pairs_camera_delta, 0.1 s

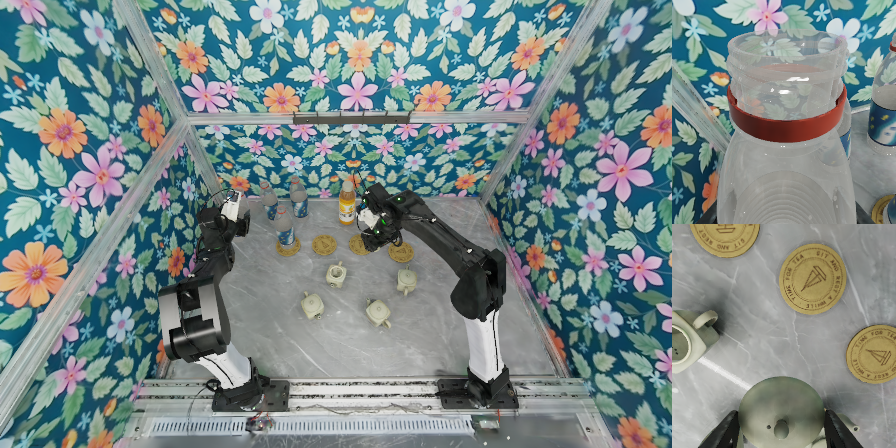R 122 64 876, -14 45 89, 83 -43 35, 52. L -319 -45 902, 4 -57 82, 97 23 11, 59. Camera 888, -1 -63 -78

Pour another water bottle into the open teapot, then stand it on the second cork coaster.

R: position x=+0 y=+1 z=+2 rotation rx=-0.2 ry=+0.0 rz=-0.3 grip=-11 | L: position x=+62 y=+52 z=-36 rotation rx=-4.3 ry=+3.0 rz=+12.5 grip=-13
